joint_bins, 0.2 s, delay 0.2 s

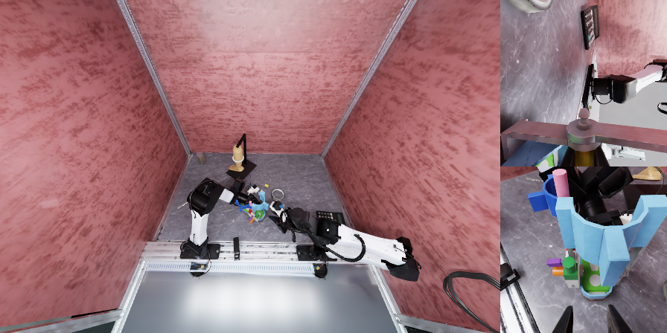R joints 69 42 33 -24 12 7, 134 -62 189, 49 68 -54, 82 -57 2, 27. L joints -29 116 48 20 75 -38, 235 -13 69, -32 -93 -19, -14 -16 98, 14. Camera -130 52 873, 64 0 -77, 1 -100 1

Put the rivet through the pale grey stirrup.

129 128 128 128 130 129 73 128 128 128 128 128 128 0
